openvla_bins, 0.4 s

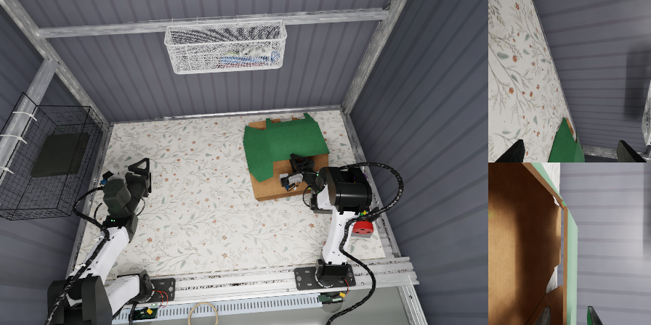R 198 -17 1045, -53 -68 51, -4 -58 -81, 28. L -341 19 898, 11 -70 71, 19 -68 -71, 72. Camera 962, -1 -51 -86

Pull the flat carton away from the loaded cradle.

123 121 133 127 128 128 76 128 128 128 128 128 128 196
